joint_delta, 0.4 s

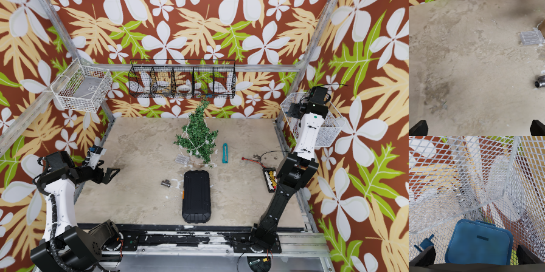R joints -27 126 141 -58 -3 -1, 520 -555 273, 67 -27 -69, -40 -91 -3, 84. L joints 35 59 52 -52 42 46, 259 343 198, 68 -34 -65, -43 -90 2, 89. Camera -141 -85 890, 64 1 -77, 1 -100 0

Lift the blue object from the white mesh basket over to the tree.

R500497489513499499501 L500500500500500500501
